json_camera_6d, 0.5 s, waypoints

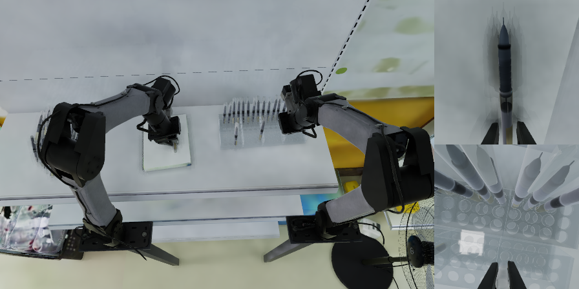R 235 -63 879, -7 11 99, 97 -20 9, 11. L -148 -10 900, 23 49 84, 97 -23 -13, 19. Camera 831, -2 -46 -89
{"right": {"position": [0.235, -0.063, 0.879], "rotation": [-0.210, -0.973, 0.091, 0.975, -0.202, 0.093], "gripper": 0.011}, "left": {"position": [-0.148, -0.010, 0.900], "rotation": [-0.129, -0.845, 0.520, 0.966, -0.226, -0.128], "gripper": 0.019}}

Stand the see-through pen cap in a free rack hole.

{"right": {"position": [0.237, -0.056, 0.884], "rotation": [-0.171, -0.980, -0.106, 0.976, -0.183, 0.115], "gripper": 0.000}, "left": {"position": [-0.140, -0.043, 0.850], "rotation": [0.050, -0.974, 0.221, 0.937, -0.030, -0.347], "gripper": 0.019}}
